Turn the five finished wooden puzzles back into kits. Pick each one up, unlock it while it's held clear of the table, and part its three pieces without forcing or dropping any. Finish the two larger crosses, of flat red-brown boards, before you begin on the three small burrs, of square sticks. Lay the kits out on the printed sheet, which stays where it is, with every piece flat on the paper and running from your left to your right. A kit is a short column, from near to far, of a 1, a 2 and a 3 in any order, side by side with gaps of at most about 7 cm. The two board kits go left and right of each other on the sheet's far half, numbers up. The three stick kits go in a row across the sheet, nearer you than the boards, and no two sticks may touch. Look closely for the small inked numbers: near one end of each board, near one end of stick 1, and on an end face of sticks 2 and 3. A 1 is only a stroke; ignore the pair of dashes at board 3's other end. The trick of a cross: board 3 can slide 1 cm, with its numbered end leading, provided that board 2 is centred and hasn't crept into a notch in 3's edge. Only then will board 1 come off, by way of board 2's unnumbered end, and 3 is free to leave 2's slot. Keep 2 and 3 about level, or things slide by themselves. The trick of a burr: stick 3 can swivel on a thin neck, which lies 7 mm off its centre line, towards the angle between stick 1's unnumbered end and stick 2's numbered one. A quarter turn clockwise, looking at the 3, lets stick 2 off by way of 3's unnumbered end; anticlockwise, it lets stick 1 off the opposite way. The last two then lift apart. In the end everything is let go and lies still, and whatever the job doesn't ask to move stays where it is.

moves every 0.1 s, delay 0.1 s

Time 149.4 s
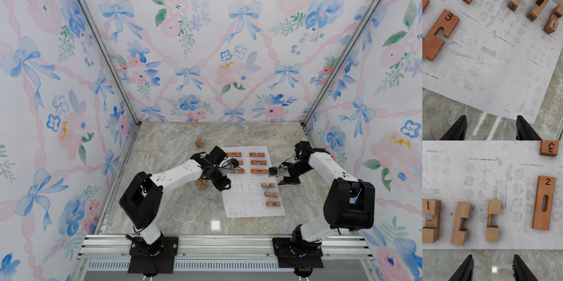C551 R588706345460592504492493599041 L521701338549587501548474416051

R499500502 L432473528472467496500
L436481530471465493500
L438492530469464493500
L454499523473468492500
L470499520480473492500
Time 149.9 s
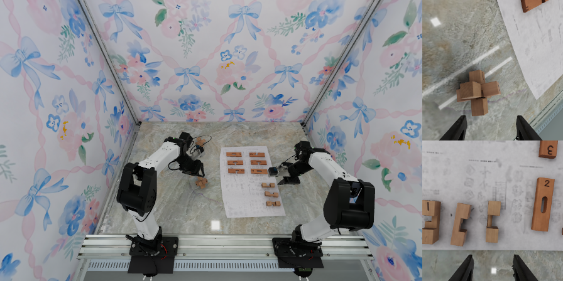C551 R588706346460591504492492599041 L490702351547587486580451465051

L491493513491483492500
L505489512499489492500
L509483513504493492500
L509483513506495493500
L507483513507496494500
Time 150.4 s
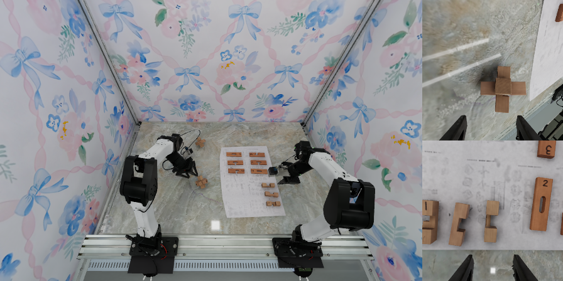C551 R588706346460591505492491599041 L484706352552583479583445489051

L507484513507497494500
L506484513507497494500
L506484513507497494500
L506485512507497495500
L504486510506498497500
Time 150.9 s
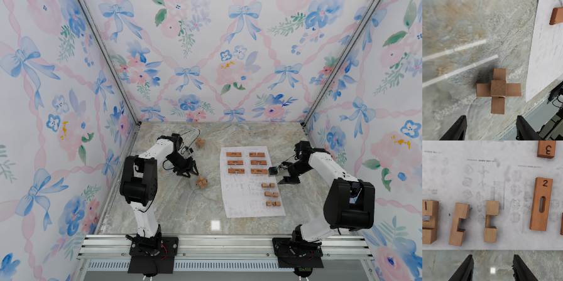C551 R588706346460591505492491599041 L485706353554582480582443490051

L502487508506499498500
L500490506504499499500
L500494504
L499498502
hold
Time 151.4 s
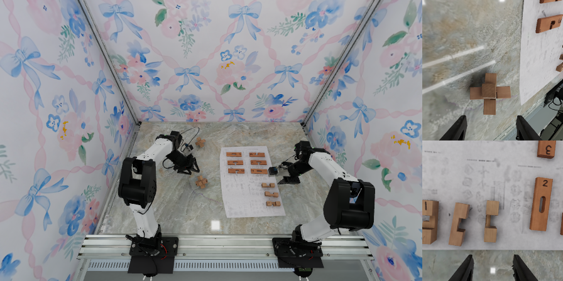C551 R588706346460591505492491599041 L486702355557581485580441488051

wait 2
L500504500499500500500
L501507500497501499500
L505513500495501498500
L508520499494501497500
L512527497493501498500
L514530495494501499500
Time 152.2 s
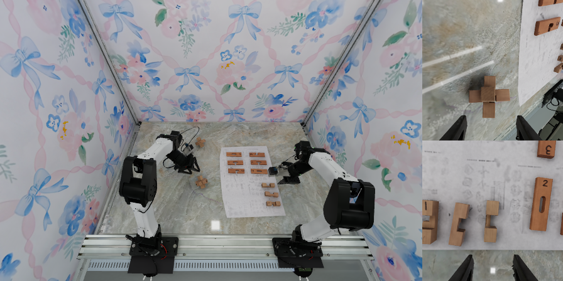C551 R588706346460591505492491599041 L487703357558580485579440489051

L516530492495501499500
L517531489495501500500
L514528489495501500500
L511525491495500500500
L507520492495500500500
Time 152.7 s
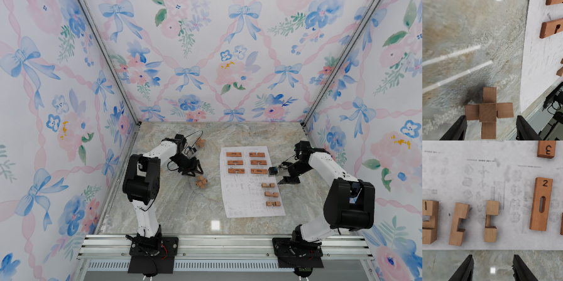C551 R588706346460591505492491599041 L491709356559579484579439490051

L505518491495501500500
L504517490495501501500
L504517489494502501500
L504517488494502501500
L503516488494502501500
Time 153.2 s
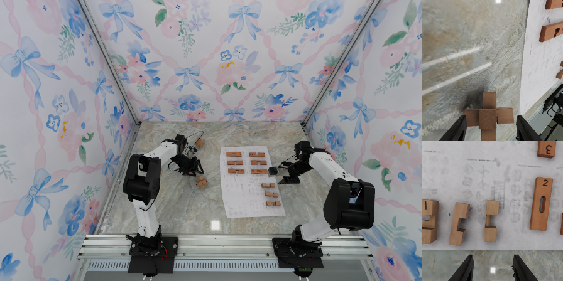C551 R588706346460591505492491599041 L492710357560579485578439491051

L503514490495501501500
L501508494497501500500
L501502498
hold
hold
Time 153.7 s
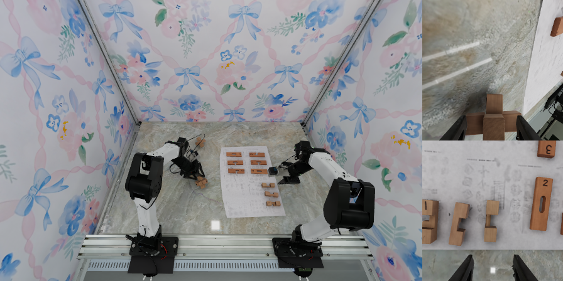C551 R588706346460591505492491599041 L493714354559578481579439492051

hold
R493499496495505505500 L500500500500500500465
R485499493491509509500 L500500500500500500465
R469496485478519517500 L500500500500500500474
R455493478467527525500 L500500500500500500490
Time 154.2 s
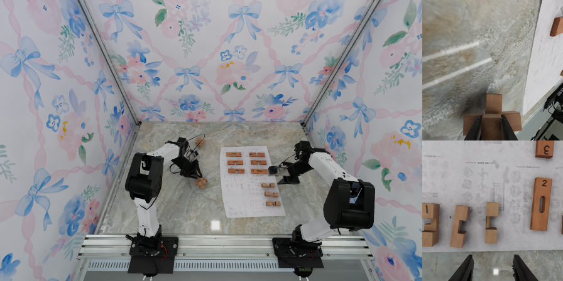C551 R587706346458590504497494600041 L493714354559578481579439492018

R444488473455534530500 L500497500501500500491
R441483473447538531500 L500494500501500500492
R443476475441540529500 L499487501502500500490
R446470478437540527500 L500480501504500500490
R451466483434538524500 L501471501506502500490
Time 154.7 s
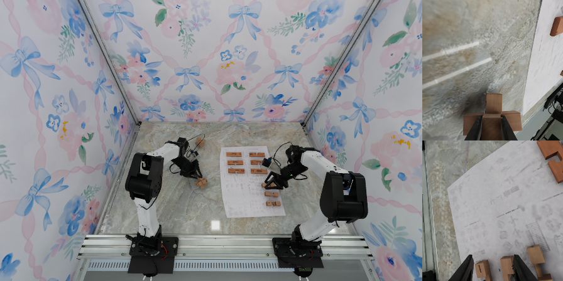C551 R568702337430570485528546584041 L493714354559578480579439493018

R454463488433536522500 L503463502510504500490
R459468492440529518500 L508461502514510501490
R462473496449524515500 L511463502518514502490
R470483497464517511500 L515471500520521503490
R477491498475511508500 L516477499522525505490
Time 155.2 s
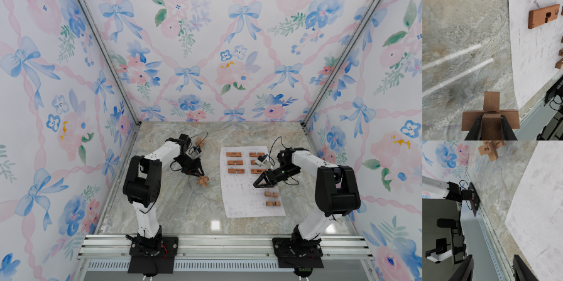C551 R553692332411540477534590526041 L496706353558579482577439480018

R486496501485507505500 L517481499525527505490
R492496504492505504500 L517482499526529504490
R495497503495504504500 L517481500527529502490
R497497502497503504500 L518479503529530500490
R497497501498502504500 L519477503530530497490
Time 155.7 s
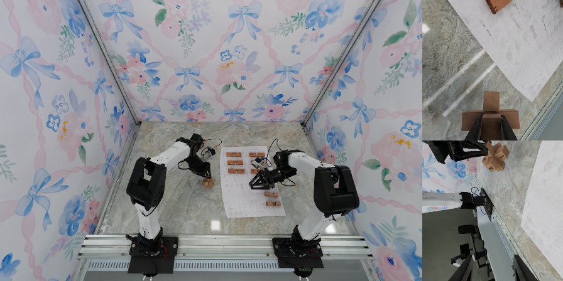C551 R549691331409534478533594509041 L504704348549585480564450442018

R497497502499501503500 L520476502530530495490
R498498501499501503500 L521476503530530493490
L521477502529530491490
L522479500528530490490
L522480498527531488490
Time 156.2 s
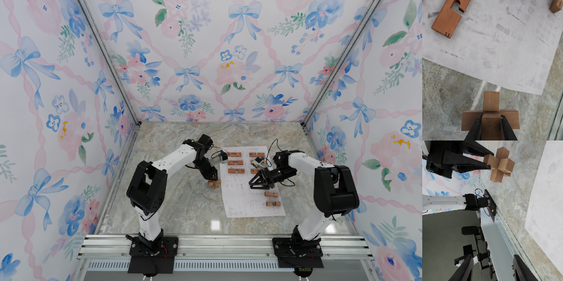C551 R548690332407531479530595507041 L512701345549586485533466412018

L522480495526531486490
L524479493525531484490
L525477492523531481490
L527475490522532480490
L527475489520532478490
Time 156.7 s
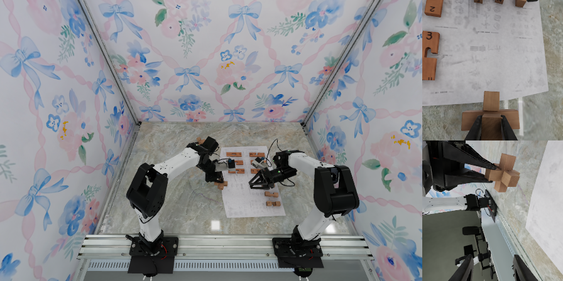C551 R548690332407530479530595507041 L519699341555582485494486401018

L527475487519532477490
L526476485516532476490
L526478484514532475490
L524480485512529477490
L522481488510526478490
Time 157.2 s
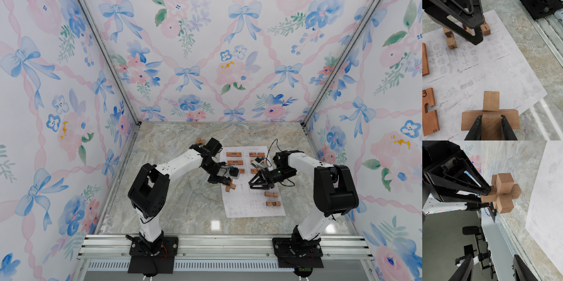C551 R548690332407530479530595507041 L527695336566570474457506410018

L518480492508520481490
L514481494506515484490
L509484496505510489490
L507486497503506492490
L506487499502504494490
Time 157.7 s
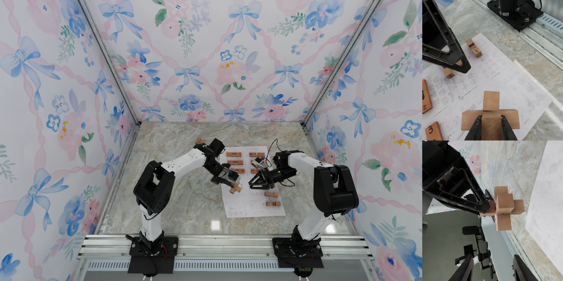C551 R548690332407530479529595507041 L531694333570562464442520421018

L505488500502503495490
L505488501501502496490
L505489501501501497490
L504490501501501497490
L502495500
